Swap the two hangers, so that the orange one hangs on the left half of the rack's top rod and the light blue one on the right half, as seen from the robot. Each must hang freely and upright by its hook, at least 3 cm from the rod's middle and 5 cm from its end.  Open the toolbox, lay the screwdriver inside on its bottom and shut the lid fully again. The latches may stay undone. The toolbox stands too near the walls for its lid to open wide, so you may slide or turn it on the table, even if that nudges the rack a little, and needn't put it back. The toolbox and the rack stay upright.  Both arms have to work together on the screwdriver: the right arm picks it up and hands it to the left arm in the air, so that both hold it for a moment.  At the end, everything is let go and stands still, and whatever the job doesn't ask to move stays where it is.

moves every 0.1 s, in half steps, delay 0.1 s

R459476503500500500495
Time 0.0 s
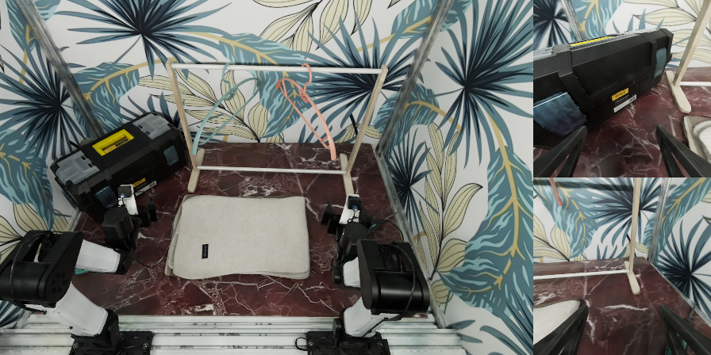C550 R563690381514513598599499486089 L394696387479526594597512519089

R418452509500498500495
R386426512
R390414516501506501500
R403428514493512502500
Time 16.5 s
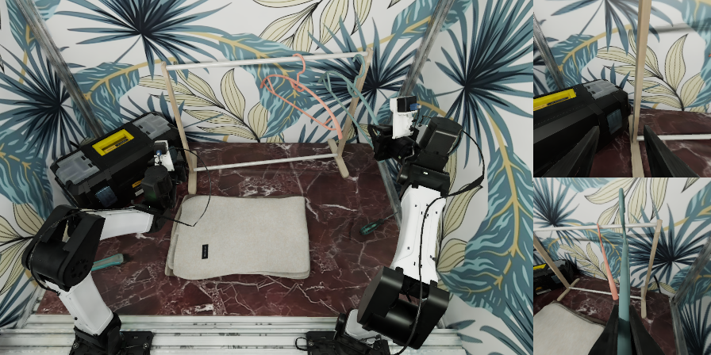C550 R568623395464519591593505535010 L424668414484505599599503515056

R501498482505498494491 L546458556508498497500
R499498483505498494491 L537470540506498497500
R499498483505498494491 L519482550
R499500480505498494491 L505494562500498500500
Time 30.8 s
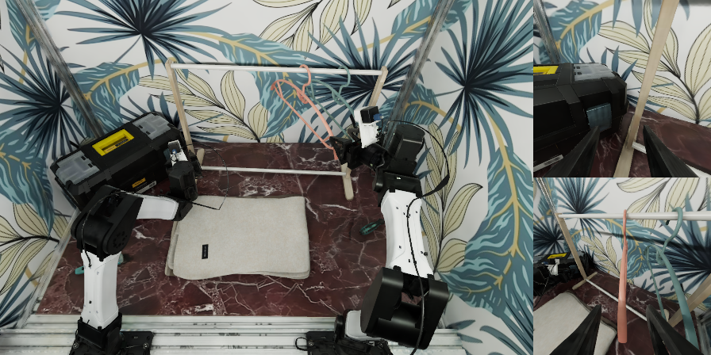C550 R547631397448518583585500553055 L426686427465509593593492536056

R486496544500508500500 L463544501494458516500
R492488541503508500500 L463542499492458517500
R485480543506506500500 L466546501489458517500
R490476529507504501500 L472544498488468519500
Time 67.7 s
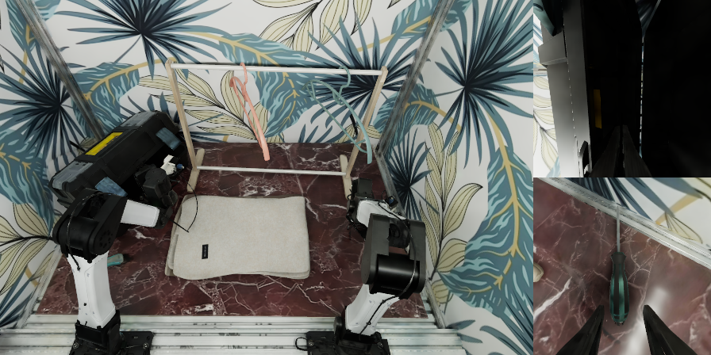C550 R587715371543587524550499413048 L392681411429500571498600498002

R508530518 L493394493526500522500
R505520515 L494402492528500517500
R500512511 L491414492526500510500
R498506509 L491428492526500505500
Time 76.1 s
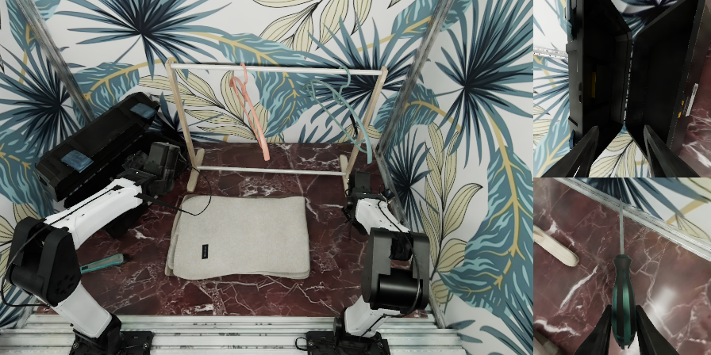C550 R575704373533588535555512418027 L403665396436542564545588487058

R417486484514490526490 L527520462481496474500
R415484486518490528490 L532522459479496473500
R400480484521488530490 L541516459479496470500
R423480492518490525490 L531518466481496477500
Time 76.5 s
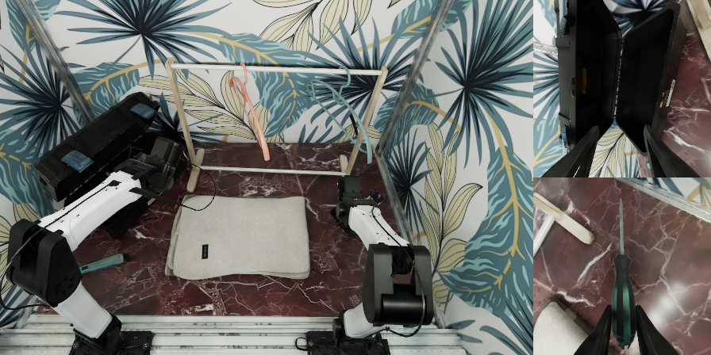C550 R565703371524589540557521421027 L407664392441552561555582484058

R422478496519490526490 L535524462478494477500
R418480498521490527490 L542528454475494477500
R399478491523486532490 L555526450473496473500
R392472493525486534490 L559522445473496470500
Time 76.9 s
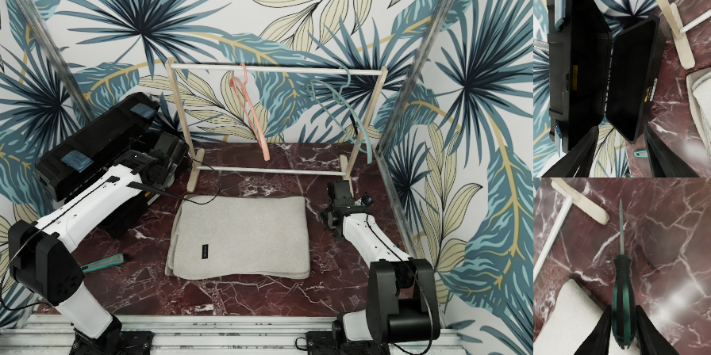C550 R552701369511587548559533426027 L415663387449564558567571480058

R395468496527488536490 L556522443470494470500
R398470498527488536490 L553524443470494470500
R398470496527488536490 L554524441469494472500
R397470497528486537490 L555524437469494472500
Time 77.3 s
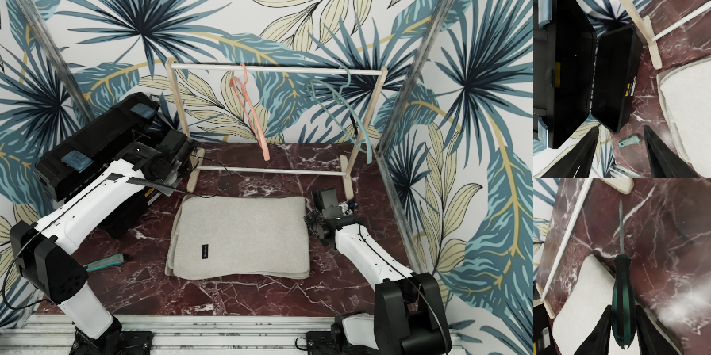C550 R537699367496583556558548434027 L424661381461575553578557476058

R399466497528486537490 L556522440469494472500
R400464500528486537490 L550522443469494472500
R398460501530488538490 L546522447469494472500
R398458501530486538490 L542522452471494473500
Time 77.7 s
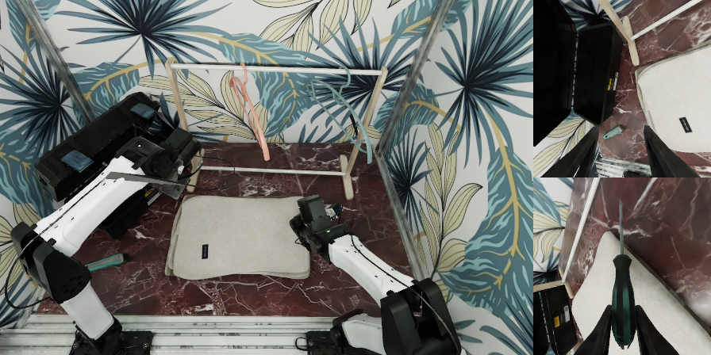C550 R525698365483576562555560442027 L432660375472584547586543473058

R398458498530486538490 L536522457472494471500
R398452501530488538490 L532524462470494470500
R400450500530488538490 L528522466472496471500
R402450503531490537490 L524520471472496471500
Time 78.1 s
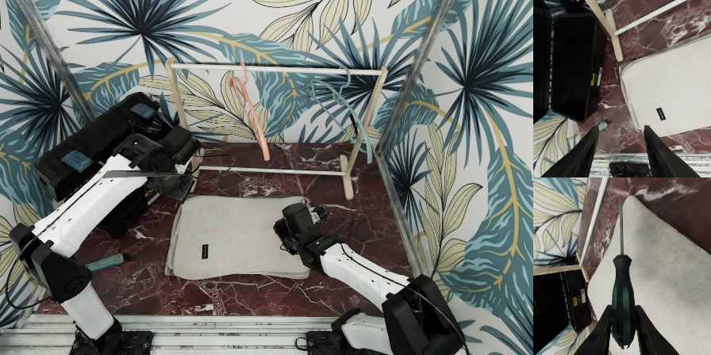C550 R508694363466565568548574453027 L438661370488592538592525471058

R404458501531490537490 L519518477473496470500
R407460501530490536490 L513516480473496470500
R405456500530490538490 L513516480475496468500
R402446503531490540490 L515512481475496468500
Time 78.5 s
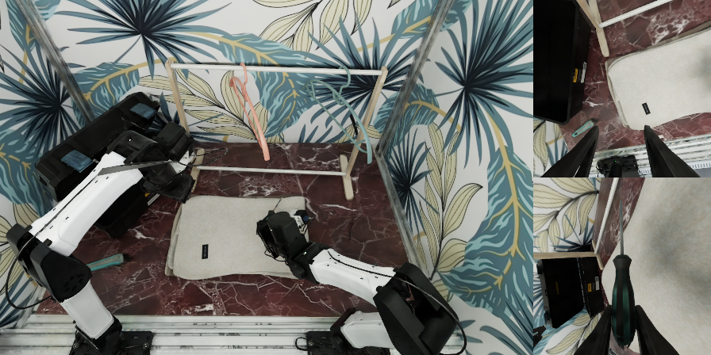C550 R494693362454554571541583463027 L440662368501596529596508471058

R402444500531488540490 L513512482476498467500
R402442497531488540490 L513510482476498467500
R402440497530488541490 L512510484477498466500
R399436494531488543490 L515510484477500466500
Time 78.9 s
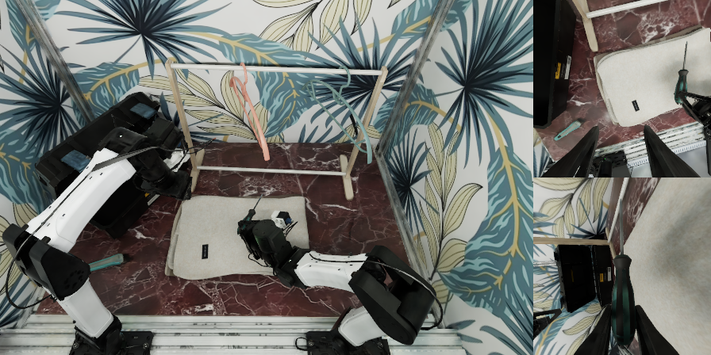C550 R480692361444541572532591474027 L441663368515596522596491475058

R428436499527492536490 L512510484482502475500
R424424500528492537490 L515510484483502474500
R417414502530492541490 L516512482482502472500
R399416497531488543490 L515514484480502468500
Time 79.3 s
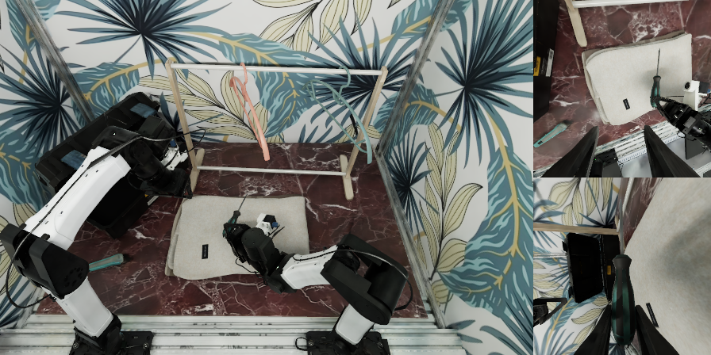C550 R469691360437529572524595482027 L442664367527595516595477478058

R420430492526488537490 L512510487485502475500
R423428492526490537490 L519520488489504479500
R420422492527490539490 L525532488491504483500
R406424487529488540490 L528542490491504486500
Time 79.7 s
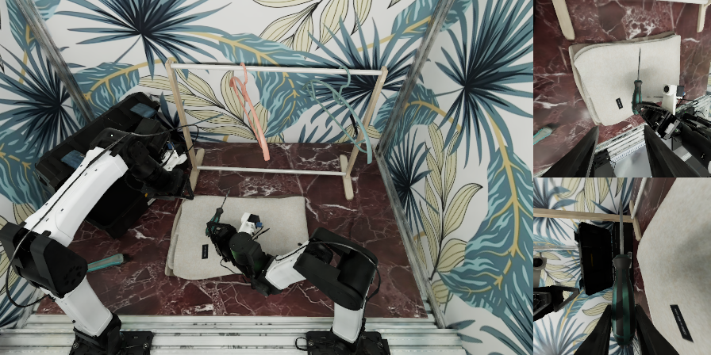C550 R457688359432516571514599490027 L444667367536593511592466480058

R424432485525488534490 L524532495494502489500
R457438488519492526490 L525532499497502492500
R483442492516494521490 L525536499498500493500
R491448495513496515490 L522532493497502494500
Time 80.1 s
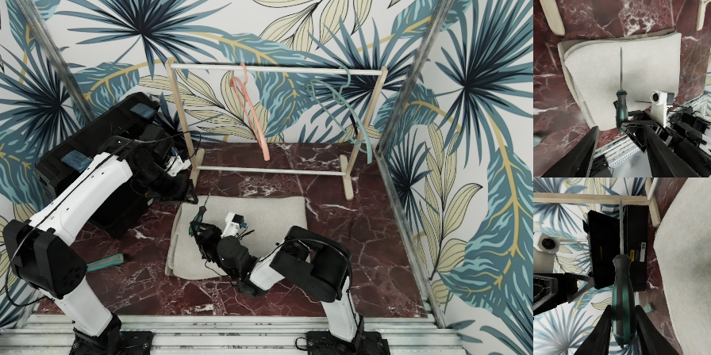C550 R448686358428506570505600496027 L446673368538592510591464480058

R491454495513496512490 L522530493497502494500
R491458495512496511490 L521524495
R491458495512494511490 L521526495496500496500
R493464493510494509490 L517520491496500496500
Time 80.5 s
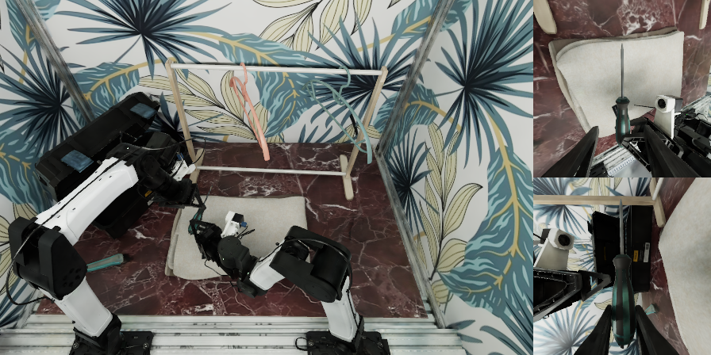C550 R448683359428503570502600498027 L448677368539591510591463480058

R493474493507496507490 L515518492494500497500
R495484493504496504490 L511522491494500497500
R495490493 L512524490494500497500
R497496494 L512528490493500499500
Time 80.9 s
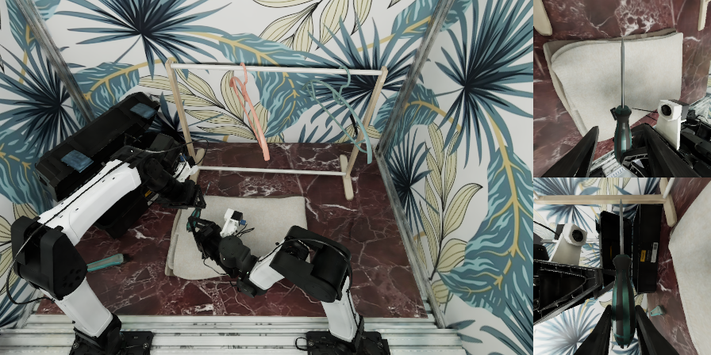C550 R447680358428498569499600502027 L450679369540591511591463479058

R498498496 L512526490493500499500
L511520491493500499500
L509520490493500499500
L505518488492500500500
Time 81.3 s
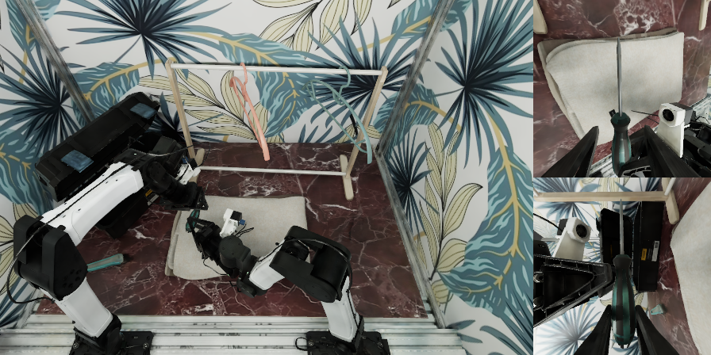C550 R447680358427498568499600502027 L451680369541591512590462479058

L504518487492500500500
L504516487492502500500
L504516487492502500500
L502514489492502500500
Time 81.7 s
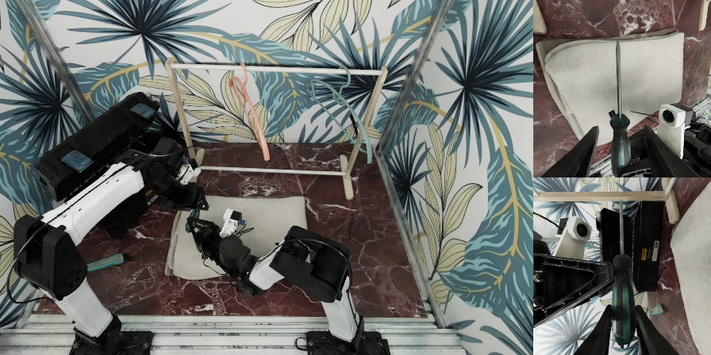C550 R447680358427498568499600502027 L451681369541591512590462480058

L502514489492500500500
L502512491494500500500
L501510493494500500500
R500504500 L500506497
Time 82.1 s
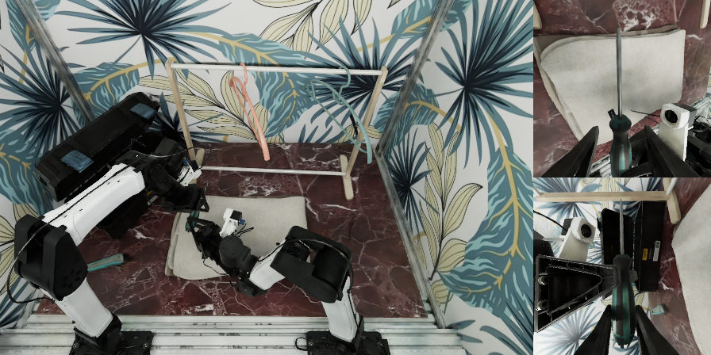C550 R447679358427498568499600502027 L452682367541591510590462480058

R500504500 L499504499
R500504500
hold
hold
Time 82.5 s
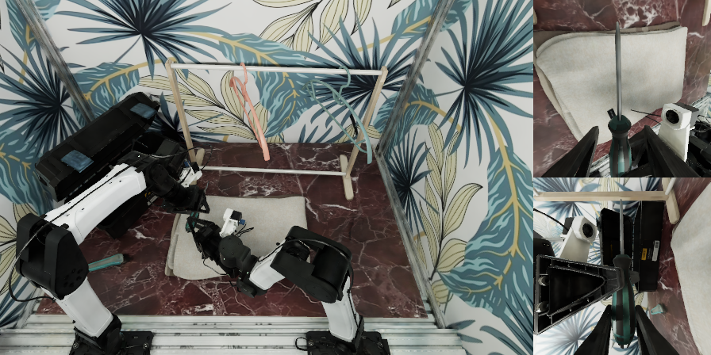C550 R447680358427498568499600502027 L452683367541591509590461480058

hold
L499498501500500500460
L499498501500500500460
L500498500500500500460
L501498501500500500479
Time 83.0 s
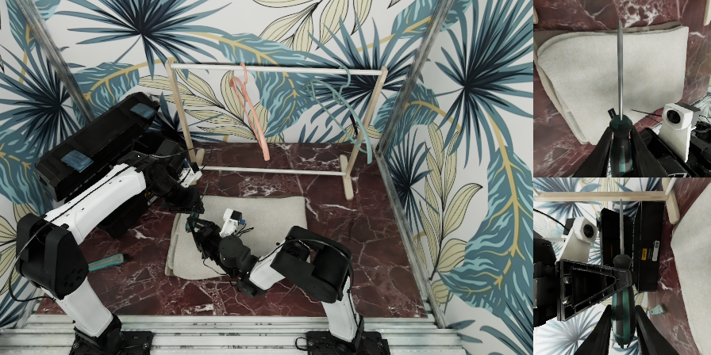C550 R447680358427498568499600502027 L451683367540591509590462481021

L501498501500500500480
L501498501500500500480
L501498501500500500480
hold
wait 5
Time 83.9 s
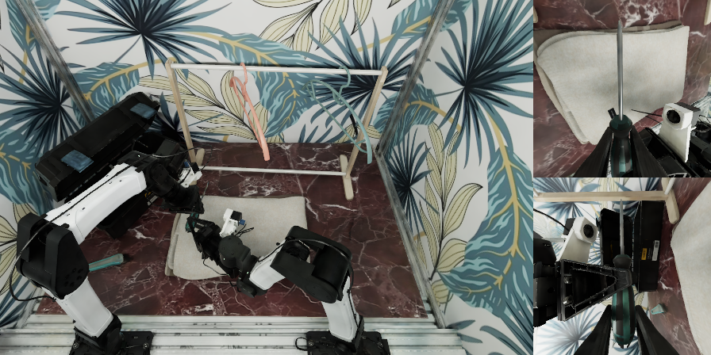C550 R447680358427498568499600501027 L451683367540591508590462481021

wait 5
R500502500501500499522
R501502499501500499522
R503502497501500499520
R503502497
R520502481
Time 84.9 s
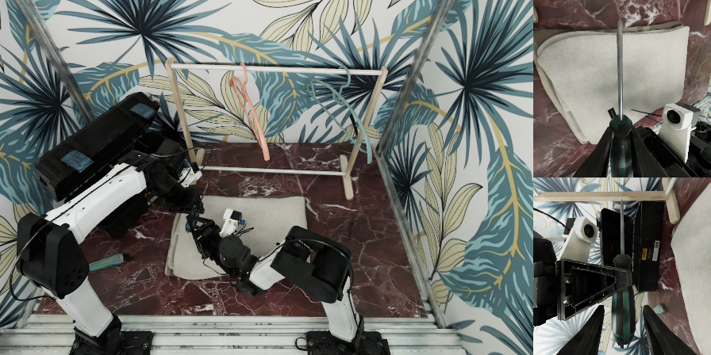C550 R447680358427498568499600502048 L451683367540591508590462481021

R540504463
R557500447 L476480508504502504490
R564488445 L455460516505504510490
R549484461 L454460515505504510490
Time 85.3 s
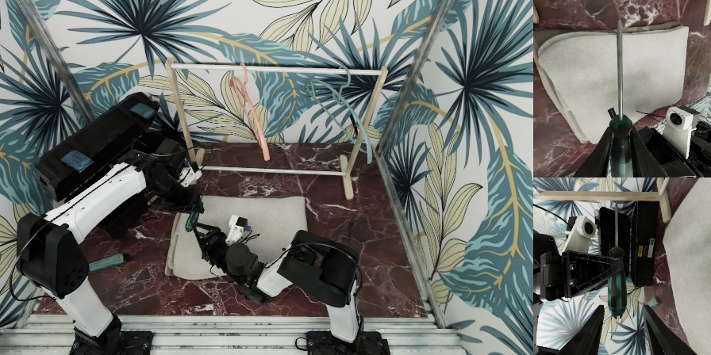C550 R454681350426500567501600501048 L451680368540591509590462480021

R537484474 L434480524506506520490
R530490482 L420504527504508528490
R532494480 L408512538504510537490
R525496485 L425512531504508531490
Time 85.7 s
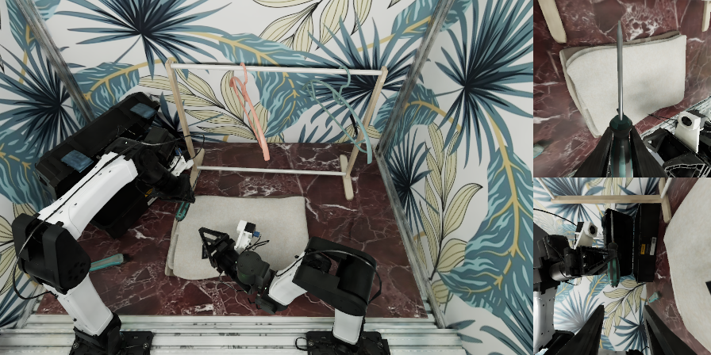C550 R459678346426497567499600502048 L442676374534593512593469478021

R524498486 L422508529506510532490
R522502488 L418506530507512534490
R526504483 L406504543510512536490
R519504488497502494500 L419506534507510531490
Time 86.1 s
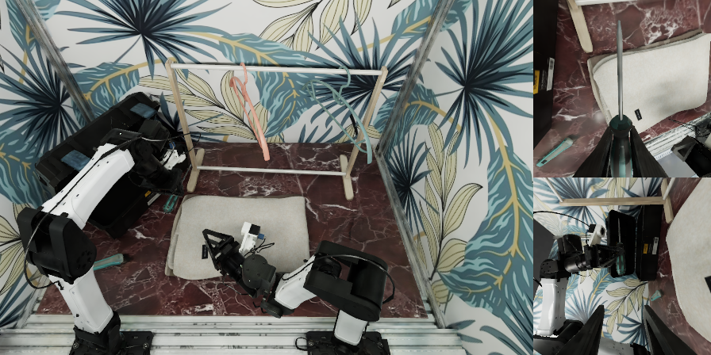C550 R461675343426495567496600503048 L432675380523596516595482474021

R519508488497502494500 L421510533507510534490
R521512486495502493500 L419512534507512537490
R525514482495502490500 L410510545509512541490
R526512481497502492500 L400516552510510542490
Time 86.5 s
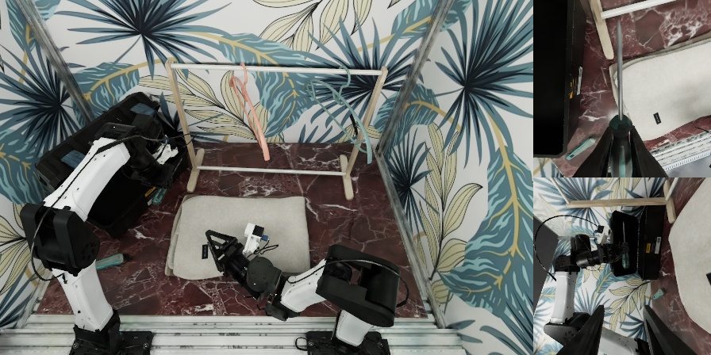C550 R464672341426494567496600504048 L423676386511597519595495469021

R528510482495504493500 L399520554510510545490
R525514485495504490500 L407520550510510542490
R526514483495504490500 L410522559513512545490
R526514483495502490500 L411522564516512545490
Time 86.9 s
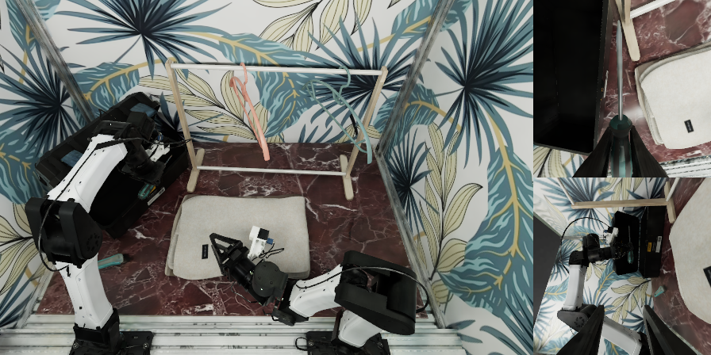C550 R467670338426494567495600504048 L413679392497598521593510466021

R525518485495502490500 L415520563516510542490
R525520485497502489500 L413526564516510545490
R526520483497502489500 L412534563515510546490
R525520482497502489500 L417538557512508543490
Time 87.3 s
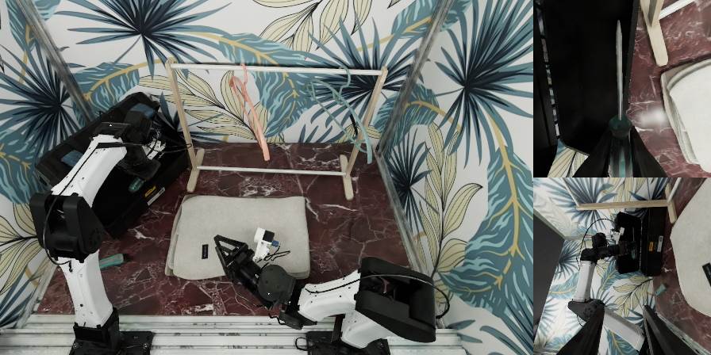C550 R470668335426493567494600504048 L403682401483594529589528463021

R525518485497504489500 L417546557512508541490
R523518483495504487500 L416548559512506541490
R524520486495504487500 L417546557513506539490
R526520483495504487500 L422554558511504532490
